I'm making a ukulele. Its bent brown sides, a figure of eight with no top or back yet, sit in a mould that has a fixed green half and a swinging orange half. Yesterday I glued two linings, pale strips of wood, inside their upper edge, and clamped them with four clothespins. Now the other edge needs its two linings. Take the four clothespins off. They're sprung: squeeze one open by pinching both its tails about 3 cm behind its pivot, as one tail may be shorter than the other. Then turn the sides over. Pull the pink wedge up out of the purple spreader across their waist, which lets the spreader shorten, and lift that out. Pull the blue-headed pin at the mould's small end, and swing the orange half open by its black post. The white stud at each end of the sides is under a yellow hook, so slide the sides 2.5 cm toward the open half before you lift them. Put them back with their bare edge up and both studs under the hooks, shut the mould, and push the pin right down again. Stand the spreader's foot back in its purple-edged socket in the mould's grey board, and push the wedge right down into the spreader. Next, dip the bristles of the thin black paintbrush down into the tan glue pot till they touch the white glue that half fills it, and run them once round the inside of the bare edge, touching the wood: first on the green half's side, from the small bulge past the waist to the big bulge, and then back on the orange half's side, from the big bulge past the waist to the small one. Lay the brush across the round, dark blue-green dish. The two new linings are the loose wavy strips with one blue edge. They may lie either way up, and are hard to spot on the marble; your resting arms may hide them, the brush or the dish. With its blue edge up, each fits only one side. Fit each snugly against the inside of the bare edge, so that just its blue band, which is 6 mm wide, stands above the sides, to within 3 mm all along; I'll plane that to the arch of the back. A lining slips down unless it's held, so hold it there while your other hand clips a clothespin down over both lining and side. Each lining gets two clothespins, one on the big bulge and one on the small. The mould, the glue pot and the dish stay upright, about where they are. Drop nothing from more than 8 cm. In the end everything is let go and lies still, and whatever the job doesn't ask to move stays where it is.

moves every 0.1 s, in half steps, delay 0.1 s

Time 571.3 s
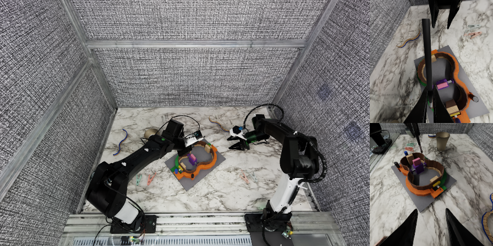C550 R559691372418558501501500600049 L510676362563568537530523407009

L496526488
L494530498
L499508508508496496492
L505484516511498493492
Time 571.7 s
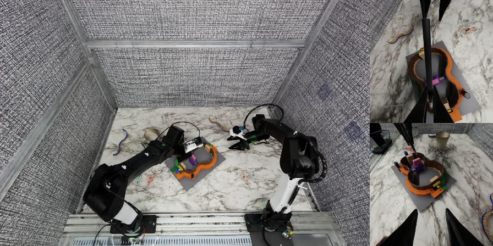C550 R559691372418558501501500600049 L508684358562571534529519406009

L499476523511498493492
L493478525510498495492
L491478526510498495492
L488480530510498495492
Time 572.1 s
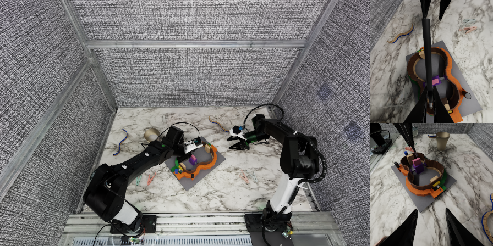C550 R559691372418558501501500600049 L508684358562571534530518406009

L490480535511498498492
L493480540513498498492
L500482542513498500492
L503482547515498501492
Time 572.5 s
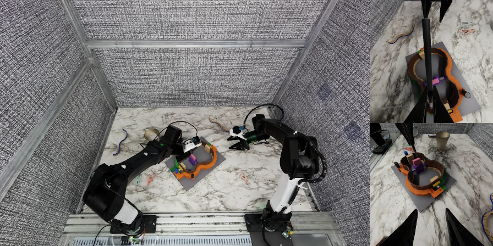C550 R559691372418558501501500600049 L507683359564569532530516406009

L503482546515498501492
L506484544512498502492
L510482544513498500492
L511482542513498500492
